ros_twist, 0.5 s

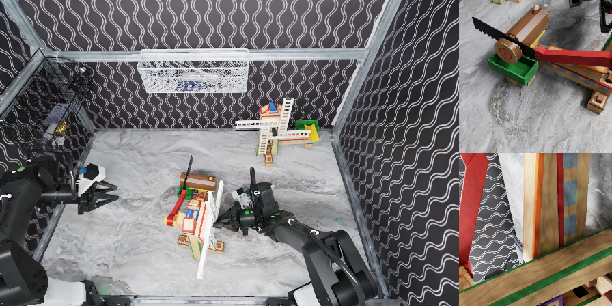R 242 -59 117, 7 92 -39, -17 -38 -91, 0. L 278 252 234, 30 -80 -52, -93 -36 2, 33. Camera -101 -108 914, 62 1 -79, 1 -100 -1

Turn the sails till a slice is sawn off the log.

right_twist: {linear: {x: -0.054, y: 0.008, z: -0.019}, angular: {x: -0.01, y: 0.01, z: -0.08}}
right_gripper: {position: 0.000}
left_twist: {linear: {x: 0.000, y: 0.000, z: 0.000}, angular: {x: 0.00, y: 0.00, z: 0.00}}
left_gripper: {position: 0.033}
